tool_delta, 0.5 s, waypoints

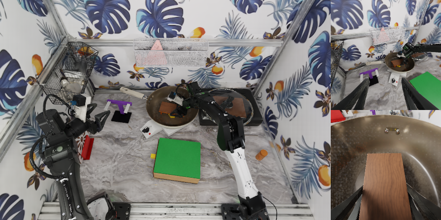R 52 814 655, -73 67 18, 23 -1 97, 78. L -249 531 425, 50 17 85, 86 0 -51, 64. Camera 902, 1 78 62, 100 -1 0

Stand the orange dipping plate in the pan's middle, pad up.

R502496499503503500459 L500500500500500500501
